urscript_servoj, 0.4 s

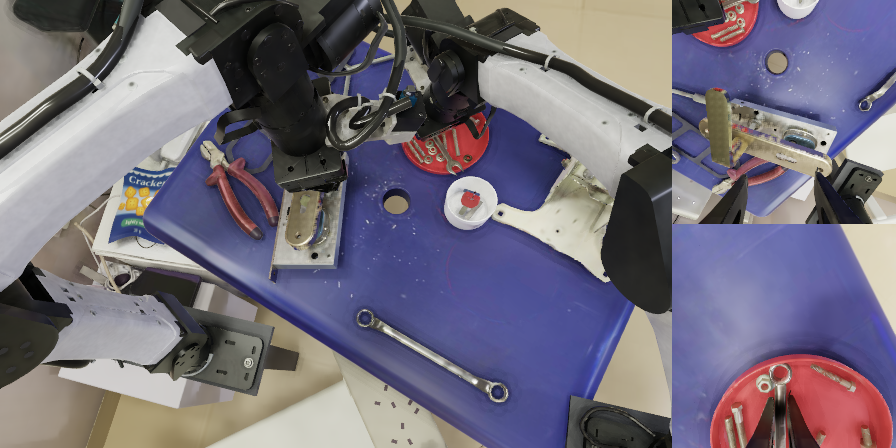R joints 42 140 117 -52 1 4, 398 47 16, 20 18 -96, 61 -79 -2, 8. L joints -33 87 84 -81 5 36, 229 147 184, 5 -13 -99, -93 -36 0, 45. Camera 24 35 663, 28 17 -95, 22 -97 -10
servoj([0.7275, 2.4357, 2.0443, -0.9158, 0.0088, 0.0750]) # right
rq_move(233) # right
servoj([-0.5749, 1.5216, 1.4626, -1.4087, 0.0876, 0.6284]) # left
rq_move(129) # left

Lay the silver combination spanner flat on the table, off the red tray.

servoj([0.7241, 2.4298, 2.0790, -0.9631, 0.0223, 0.0680]) # right
rq_move(251) # right
servoj([-0.3794, 1.6261, 1.5499, -1.4326, 0.0767, 0.6526]) # left
rq_move(126) # left
